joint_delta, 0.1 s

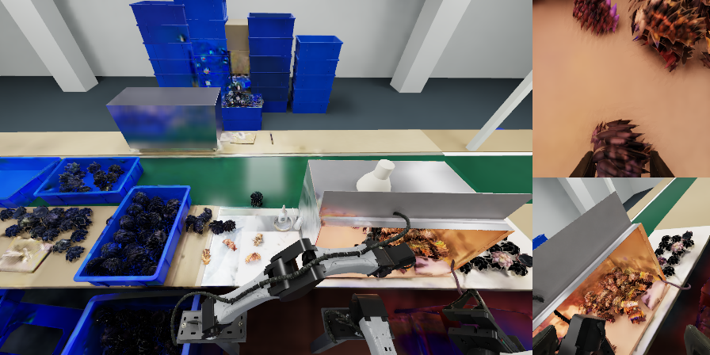R joints -2 8 85 -91 41 36, -55 -340 369, 71 -68 -17, -67 -59 -45, 93. L joints -78 140 120 -47 -30 -48, 202 -298 70, 57 -22 -79, -39 -92 -2, 42. Camera -129 73 805, 71 -2 -71, -2 -100 1

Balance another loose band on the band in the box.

L500505508503484496473
